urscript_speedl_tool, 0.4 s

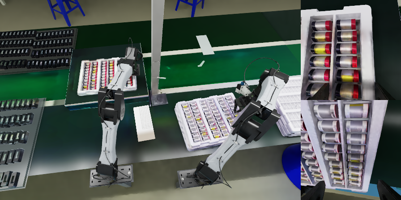R 478 766 388, -10 99 -9, 98 12 19, 80. L -131 795 675, -15 83 54, 99 10 11, 67. Camera 897, 0 86 51, 100 0 0

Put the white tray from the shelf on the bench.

speedl(in_tool([-0.015, -0.018, -0.026, 0.00, 0.01, 0.00]), a=5) # right
rq_move(31) # right
speedl(in_tool([0.000, 0.001, -0.003, -0.01, -0.02, 0.00]), a=5) # left
rq_move(185) # left
